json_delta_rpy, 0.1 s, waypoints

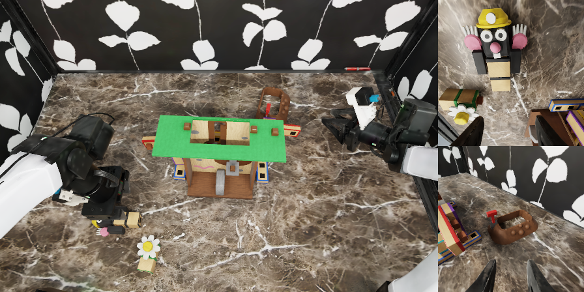R 453 -278 125, 67 68 -29, 70 -71 -3, 35. L 228 227 103, 4 -17 -98, 100 -3 5, 57. Camera 1 5 712, 53 1 -85, 0 -100 -1

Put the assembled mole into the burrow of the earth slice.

{"right": {"position": {"x": 3.6, "y": 19.2, "z": 7.2}, "rotation": {"roll": 1.6, "pitch": -0.7, "yaw": 4.2}, "grip": 0.37}, "left": {"position": {"x": -8.7, "y": 4.1, "z": -10.5}, "rotation": {"roll": 1.0, "pitch": 2.6, "yaw": 1.3}}}
